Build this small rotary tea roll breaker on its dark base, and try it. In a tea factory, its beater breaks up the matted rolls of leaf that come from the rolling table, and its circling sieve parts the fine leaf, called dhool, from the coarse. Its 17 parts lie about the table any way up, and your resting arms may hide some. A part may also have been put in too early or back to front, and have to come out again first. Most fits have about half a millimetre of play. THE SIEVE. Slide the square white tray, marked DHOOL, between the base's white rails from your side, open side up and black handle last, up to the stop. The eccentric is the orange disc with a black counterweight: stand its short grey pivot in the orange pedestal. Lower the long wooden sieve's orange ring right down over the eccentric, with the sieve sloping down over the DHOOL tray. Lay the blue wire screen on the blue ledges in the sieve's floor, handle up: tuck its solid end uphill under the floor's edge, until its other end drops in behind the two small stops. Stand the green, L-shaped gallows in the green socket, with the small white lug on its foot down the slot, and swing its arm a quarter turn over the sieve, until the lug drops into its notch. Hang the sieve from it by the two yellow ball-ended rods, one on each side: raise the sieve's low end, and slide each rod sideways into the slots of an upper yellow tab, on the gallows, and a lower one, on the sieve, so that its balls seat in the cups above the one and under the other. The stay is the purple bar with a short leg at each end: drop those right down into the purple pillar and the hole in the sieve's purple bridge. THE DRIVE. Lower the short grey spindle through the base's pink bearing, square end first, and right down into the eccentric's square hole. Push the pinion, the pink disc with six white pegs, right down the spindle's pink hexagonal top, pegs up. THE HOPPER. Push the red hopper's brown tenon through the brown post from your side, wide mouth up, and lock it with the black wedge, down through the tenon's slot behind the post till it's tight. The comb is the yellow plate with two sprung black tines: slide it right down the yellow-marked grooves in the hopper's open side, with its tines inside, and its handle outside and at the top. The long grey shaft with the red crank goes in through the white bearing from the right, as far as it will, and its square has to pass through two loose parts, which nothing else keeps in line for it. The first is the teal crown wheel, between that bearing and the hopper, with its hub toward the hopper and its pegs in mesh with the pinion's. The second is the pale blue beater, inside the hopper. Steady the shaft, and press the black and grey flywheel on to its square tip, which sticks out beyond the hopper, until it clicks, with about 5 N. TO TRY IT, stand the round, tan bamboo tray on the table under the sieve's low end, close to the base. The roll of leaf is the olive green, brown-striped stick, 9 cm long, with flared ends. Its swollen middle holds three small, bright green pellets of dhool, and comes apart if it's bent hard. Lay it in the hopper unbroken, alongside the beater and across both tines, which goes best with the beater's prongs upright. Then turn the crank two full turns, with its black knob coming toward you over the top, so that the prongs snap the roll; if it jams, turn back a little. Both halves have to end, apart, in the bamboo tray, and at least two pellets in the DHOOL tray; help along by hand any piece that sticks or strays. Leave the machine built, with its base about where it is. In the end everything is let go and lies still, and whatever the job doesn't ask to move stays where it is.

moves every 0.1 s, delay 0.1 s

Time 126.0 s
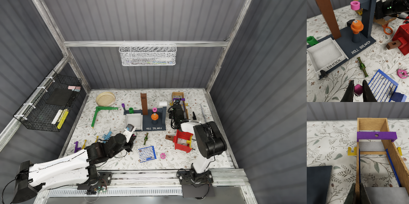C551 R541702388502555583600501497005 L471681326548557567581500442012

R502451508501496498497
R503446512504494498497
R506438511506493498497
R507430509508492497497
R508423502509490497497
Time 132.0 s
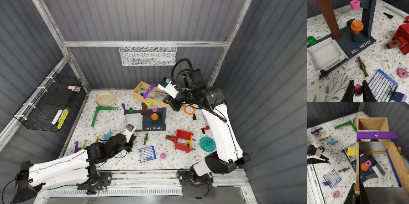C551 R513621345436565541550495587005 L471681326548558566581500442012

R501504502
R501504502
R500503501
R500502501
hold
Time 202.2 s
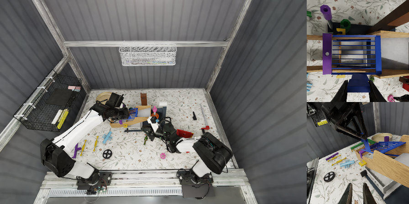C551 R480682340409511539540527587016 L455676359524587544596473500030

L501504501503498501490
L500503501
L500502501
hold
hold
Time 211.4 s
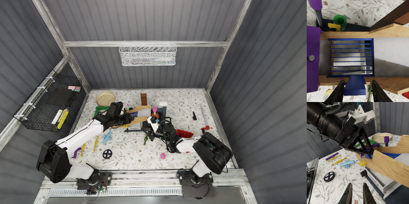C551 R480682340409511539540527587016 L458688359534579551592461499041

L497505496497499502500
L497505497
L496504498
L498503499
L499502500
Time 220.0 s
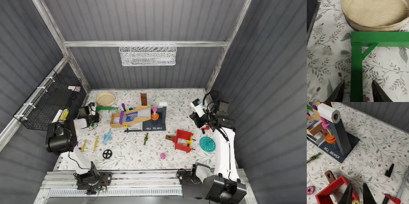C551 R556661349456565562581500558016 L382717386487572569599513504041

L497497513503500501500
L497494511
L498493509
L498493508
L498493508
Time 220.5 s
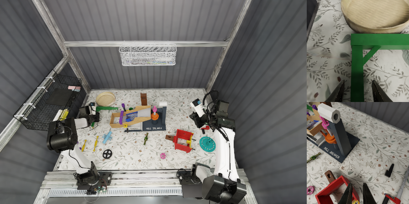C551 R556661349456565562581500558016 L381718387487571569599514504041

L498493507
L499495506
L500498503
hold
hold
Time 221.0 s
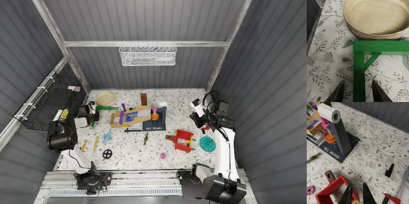C551 R556661349456565562581500558016 L381716389487570571599514505041

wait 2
L500499500500499500460
L499499500500499500460
L499500500500499500481
L499500500500499500485
L499500500500499500485
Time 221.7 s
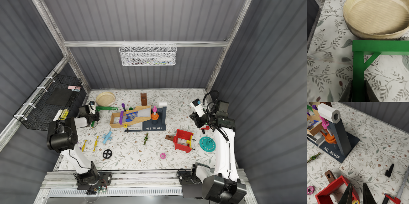C551 R556661349456565562581500558016 L381716389487570571599514505016

L499500500500499500485
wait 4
R487499493502499502500 L502486502500501501490
R474499486504497504500 L505473504501502501490
R461499484504496505500 L515467511503507503490
R456500488503497505500 L526463518506512505490
R459501495502500505500 L534461524509515506490
R462503502501503505500 L537460526510517507490
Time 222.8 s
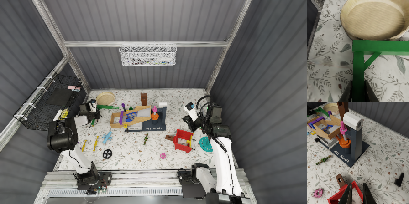C551 R541660342446559561574499567016 L385712393489570571599517499016

R464502507502505504500 L537459527511518508490
R466500511502506504500 L535459526512518507490
R466499514503506504500 L535460525512518507490
R466499517503507504500 L535462524512518507490
R464500519503507503500 L536461524513518508490
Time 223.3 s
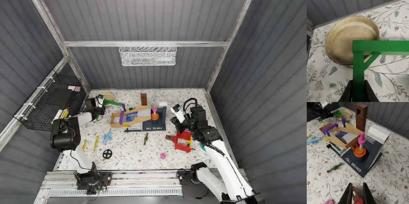C551 R523660342441555559571501570016 L397704401497564577595526483016

R476501518502507503500 L528467519511515506490
R477499520503507503500 L528469518511515506490
R473498521504506503500 L528469518512515506490
R462498522504504503500 L532467521513517507490
R472496519504504503500 L528471518512514505490
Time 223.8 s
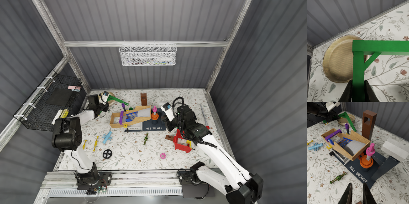C551 R509662346440554559570502571016 L405697407504557582589535472016

R474489523506505505500 L528472517512515506490
R471482526508504506500 L528473515512515506490
R461482528508502507500 L532470516513517507490
R470485523507502505500 L527472514511514505490
R473486526507502506500 L527470513512515506490
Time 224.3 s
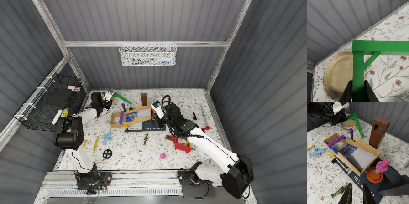C551 R497663352438551559570502572016 L414691411511551585582544463016

R472483530508502507500 L527470512513515507490
R466483534509501507500 L529470512514517508490
R474486525507501506500 L534466512516519510490
R485486515506501505500 L537463512518522511490
R494485509505502504500 L537460509520523513490
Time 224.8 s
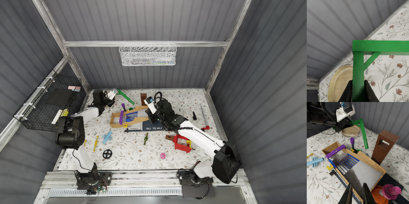C551 R489663360436547560569501573016 L420686414519545587572554456016

R496486507505502504500 L536459506522523513490
R496488506504502503500 L534460502523523514490
R497490505503502503500 L532460499523523514490
R497492504502502502500 L529461494524523515490
R498495504 L528461490524523515490
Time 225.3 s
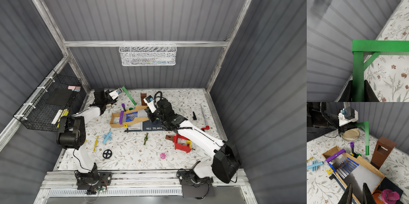C551 R488659361434542563569500572016 L430677416535532588549574454016

R499499503 L525462484525523515490
R500502502 L523464479525522515490
R500503500 L520463474525521515490
R500502499 L517457472527521515490
R500502499 L514453470529520514490
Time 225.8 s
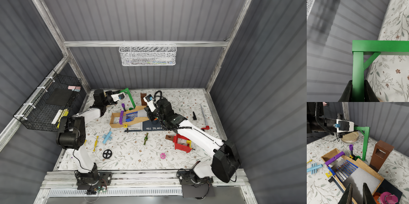C551 R487659362435541564570500571016 L437674412550523584525588461016

L511454469529519513490
L509459469527518513490
R501502499 L509463469526517512490
L508467468525516512490
L508470468523515511490
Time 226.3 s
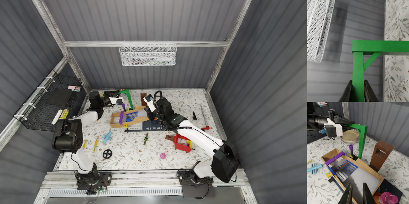C551 R487659362435541564570500571016 L438667404562511578508598480016

L507473473519512508490
L507479479515509505490
L506485484512507503490
L505490486509505502490
L504493488508504502490
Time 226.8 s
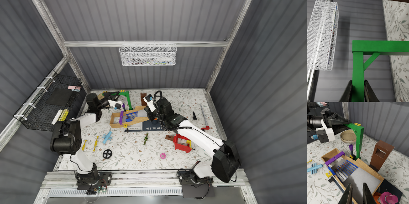C551 R487659362435541564570500571016 L439665400567505574501600492016

L503497489507504502490
L502499490506504501490
L502500490505504501490
L502501492504503501490
L503501493503503501490
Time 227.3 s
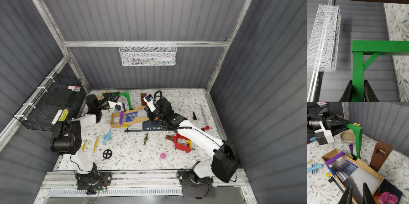C551 R487659362435541564570500571016 L439665399568503573500600496016

L503501493502503501490
L503501493502503501490
L503501493502503501490
L503501493501503501490
L502501494
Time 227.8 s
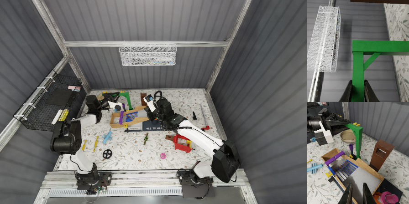C551 R487659362435542564570500571016 L439665398569503573499600497016

L501499496
L500497497
L500497498
L499496499
L500496499
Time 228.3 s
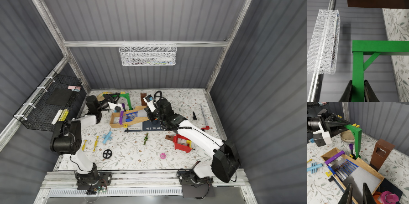C551 R487659362435542563570501571016 L440666397570503571499600497016

L500496500
L500496500
L500496500
L500496500
L500496500
L498495500502499499490
L497494500503498498490
L497497500503498498490
L497501500501498498490
L498502501
L498502502
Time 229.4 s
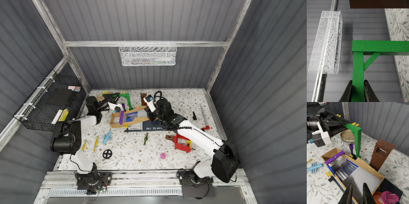C551 R487659362435542563570501571016 L440665397570500571499600501016

L498503502
L498503502
L498503502
L498504502
L499504501
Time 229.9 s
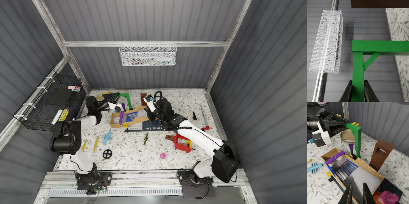C551 R487659362435542564570500571016 L439664397570499572500600501016

L499504501
L499504501
L500503501
L500503501
L500503501
L500503501
L500503501
L500503501
L500503501
L500502500
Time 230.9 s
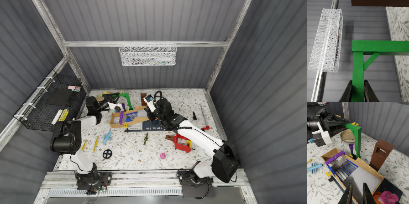C551 R487659362435542564570500571016 L439665397569500572501600500016

hold
hold
L501500500
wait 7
L500502500
L500503500
L500505500
L500505500
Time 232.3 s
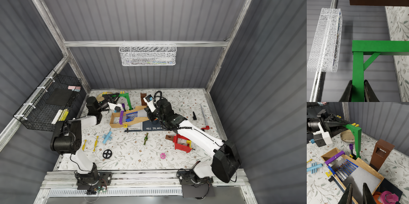C551 R487659362435542564570500571016 L439666397569500572501600499016

L500505499
L500505499
L500505499
L500505499
L500504499
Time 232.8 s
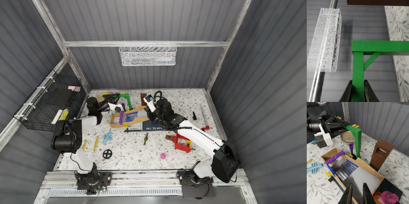C551 R487659362435542564570500571016 L439667398569500572501600500016

L500504499
L500503499
L500504499
L500503499
L500503500
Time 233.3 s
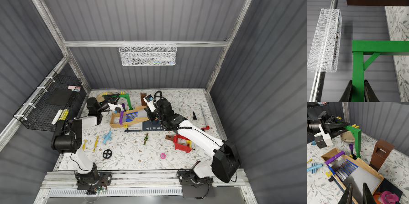C551 R487659362435542564570500571016 L439667397569499572501600501016

L500503500
L500503500
L501503500
L500503500
L500503500
L500503500
L500503500
L501501501
L501498501498500500490
hold
L500500501
L500497501
L500497501
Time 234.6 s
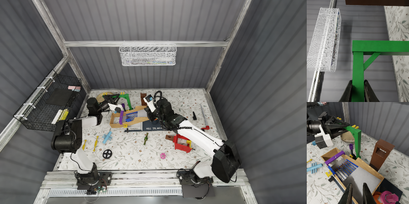C551 R487659362435542564570500571016 L439668397569500573501600499016

L500498500498501500490
L501499500
L500500500499500500490
L500501500
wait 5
L500502499
L500505500500501500490
L500508500
L500510500
L501509499
L501508499
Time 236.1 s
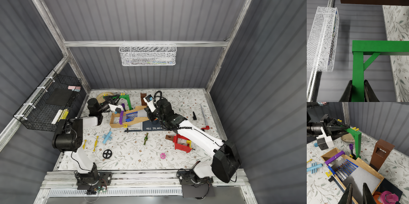C551 R487659362435542564570500571016 L439671398569501573501600498016

L501508499
L501508499
L501508498
L501507498
L501508499
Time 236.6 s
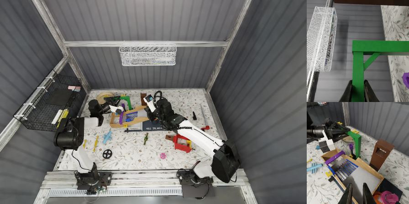C551 R487659362435542564570500571016 L439674398569501573501600498016

L500509499
L500506499
L500502499
hold
hold
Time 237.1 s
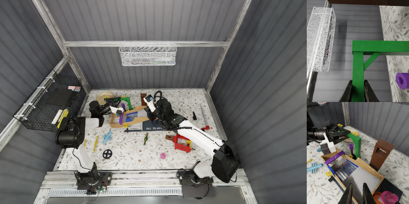C551 R487659362435542564570500571016 L439677398569501573500600498016

L500499499501500500514
L500498500501500500512
L500498500501500500510
L500497500
L500497500
L500497500
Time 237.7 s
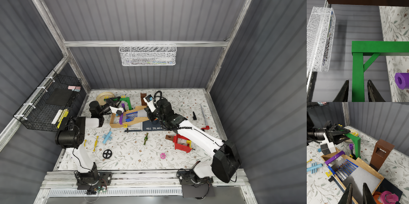C551 R487659362435542564570500571016 L439677397569501573501600498027

L500497500
L500497500
L500498500
L500498500
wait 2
L495499496
L491499491
L487500487
L487496484500501501500
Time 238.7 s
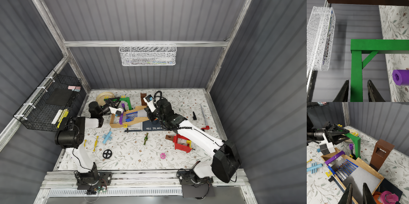C551 R487659362435542564570500571016 L437678396568501573501600498027

L488493483
L488494483
L486494480
L484495477
L487490477499501501500
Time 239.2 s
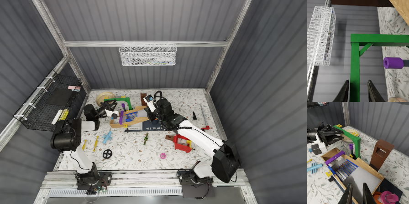C551 R487659362435542564570500571016 L431678391568502573501600496027

L491485478499500501500
L498482481497500501500
L501485484495499500500
L502489487493498500500
L501493488491497499500
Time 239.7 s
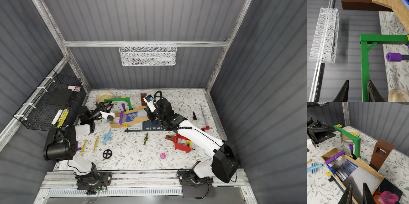C551 R487659362435542564570500571016 L427671383567503574500600496027

L500493488490496499487
L499492488489495499487
L500491488488495500492
L501491488488495500500
L502490489488495500500
